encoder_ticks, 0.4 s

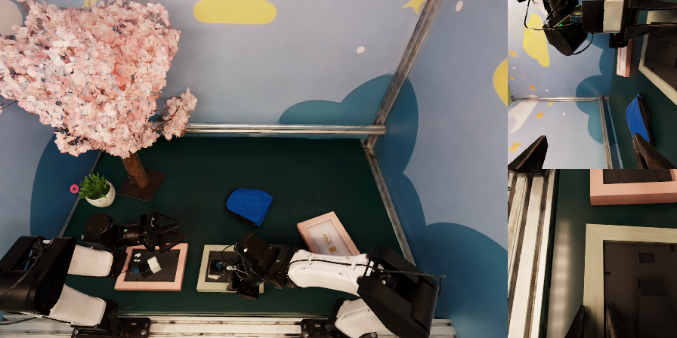R joints 58 80 33 -11 -20 -24, 116 -11 50, -2 62 -79, 100 -2 -4, 21. L joints -2 86 12 82 82 82, 219 132 175, 11 -99 0, -1 0 -100, 83. Camera -130 -75 868, 64 0 -77, 1 -100 0
2707,2954,2426,1926,1823,1775,21,2028,3025,2186,2979,2979,2977,83

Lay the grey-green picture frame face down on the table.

2712,3008,2376,2074,1824,1771,0,2028,3025,2186,2973,2979,2977,83
